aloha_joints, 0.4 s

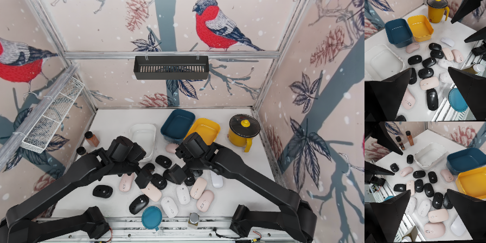R joints -2 68 68 -49 -1 7, 192 -49 245, 38 54 -75, 74 -66 -9, 77. L joints 3 60 62 -52 3 0, 186 92 236, 40 -51 -76, -76 -65 4, 76. Camera -135 -55 878, 65 0 -76, -1 -100 0
[0.058, 1.040, 1.082, -0.905, 0.048, 0.002, 0.89, -0.039, 1.179, 1.188, -0.863, -0.025, 0.115, 0.90]

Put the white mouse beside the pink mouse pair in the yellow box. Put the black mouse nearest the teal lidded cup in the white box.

[-0.037, 0.896, 0.785, -0.982, 0.025, -0.105, 0.87, 0.039, 1.330, 1.129, -0.924, 0.042, 0.402, 0.86]
